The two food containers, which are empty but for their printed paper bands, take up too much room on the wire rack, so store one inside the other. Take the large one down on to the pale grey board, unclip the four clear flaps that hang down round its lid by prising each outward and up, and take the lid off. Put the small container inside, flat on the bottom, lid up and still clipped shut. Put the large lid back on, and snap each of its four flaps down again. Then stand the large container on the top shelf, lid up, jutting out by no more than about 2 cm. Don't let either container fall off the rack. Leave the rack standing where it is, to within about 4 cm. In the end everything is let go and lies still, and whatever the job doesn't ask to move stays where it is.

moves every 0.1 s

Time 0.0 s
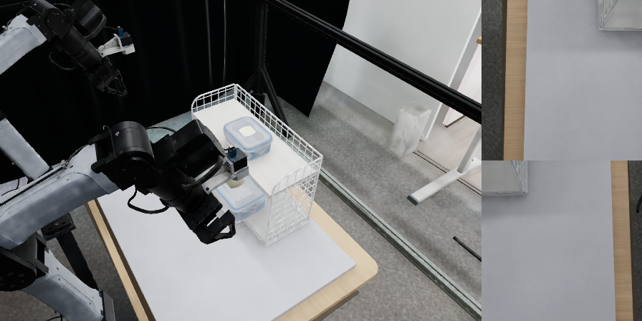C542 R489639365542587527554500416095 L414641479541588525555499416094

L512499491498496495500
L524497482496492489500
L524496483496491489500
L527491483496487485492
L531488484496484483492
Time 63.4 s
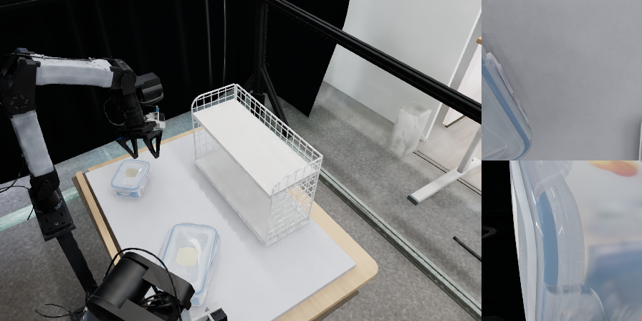C542 R461703361488525596506597476062 L428687460519592467588469464080

R499502508501499503500 L464497530501488525500
R499501506501500503500 L467497523501489523500
R498501505501500503500 L472498513500492519500
R498501504501500503500 L475498510500493517500
R498500504501499503500 L477498509500494515500
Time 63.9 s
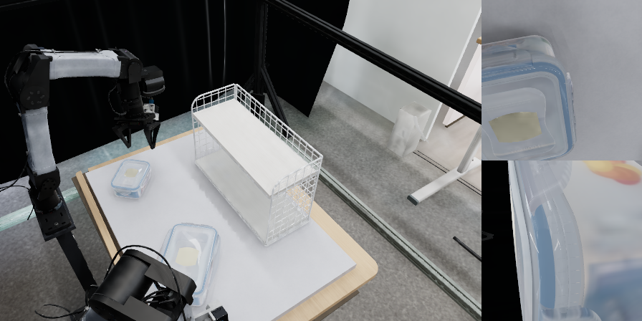C542 R461704363489525596505597476062 L423686468507595469595485473080

R498500504501499503500 L478497510500493514500
R497500504501498503500 L479497509500494513500
R497500504500499503500 L480497507500494513500
R497500504500499503500 L481498507500494513500
R498500504 L481498506500495512500
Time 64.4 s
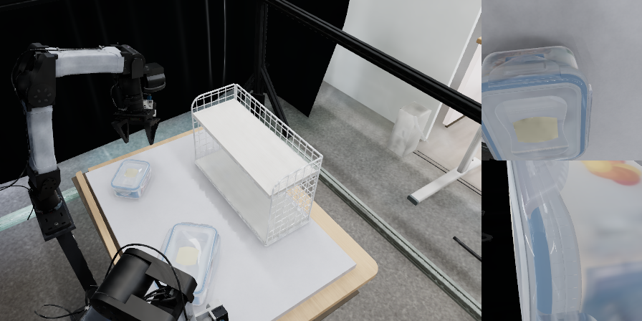C542 R461704364489524596504597476062 L421686473501595470597491477080

R498500503 L481498506500495512500
R498500503 L482497504500495511500
R498499502 L484497501500496510500
R498499502 L485498499500497509500
R498499502501498501495 L486498498499497508500
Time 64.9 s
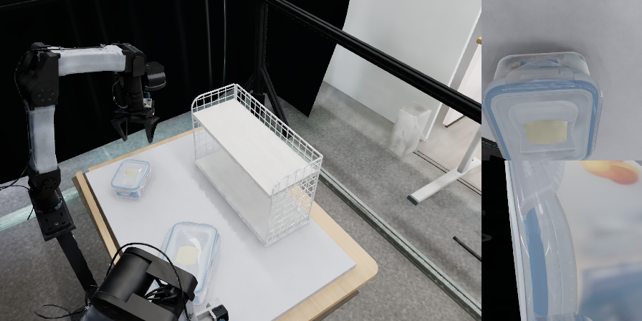C542 R461704364488524596504597476061 L420686474499595470598495480080

R499499501501499501495 L486498498499497508500
R499499501501499501494 L487498498499497507500
R499499500501500501494 L488499499500498506500
R499499500501500501494 L492499499500499504500
R499499500501500501494 L495499499
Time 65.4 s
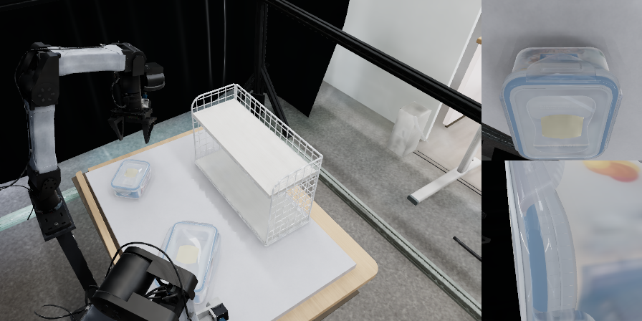C542 R461704364488524596504597476051 L417685474493595469598501482080

R499499500501500501494 L498499499
R499499500500500501494
R500499500500500501494
R500500500500500501494
R500500500500500501494
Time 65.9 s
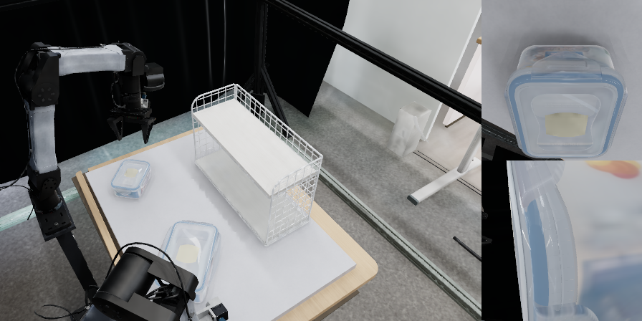C542 R461704364487524596504597477040 L417685474493595469598502482080

R500500500500500500494
R500500500500500500494
R500500500500500500494
R500500500500500500494
R500500500500500500494
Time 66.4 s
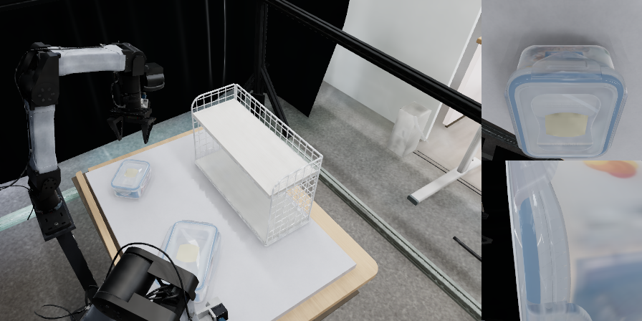C542 R461704364487524596504597477033 L417685474493595469598502482080

R500500500500500500495
R500500500500500500495
R500500500500500500507
hold
hold
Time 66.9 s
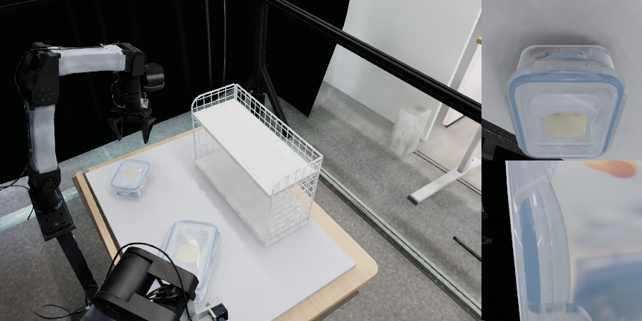C542 R461704364487524596503597477033 L417685474493595469598502482080

hold
R500500499493500501500
R500500498486500502500
R500500497480500502500
R500503496476500503500
R500508494475500504500
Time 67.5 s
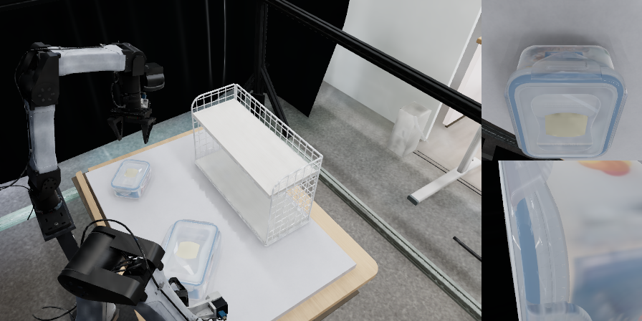C542 R461700365487536592500593463033 L417685474493595469598502482080

R501512493473499504500
R501515491472499503500
R501515490470499503500
R502516488469500502500
R503516487468499502500
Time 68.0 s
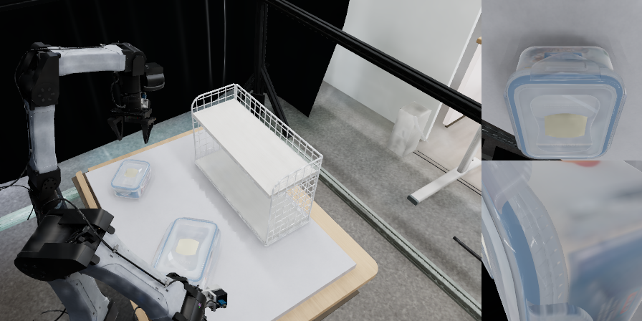C542 R459699366483556581495582442035 L417685474493595469598502482080

R505516486474500500507
R507516486480500499500
R508515486485500497500
R510513488489500495500
R510511490491499494500
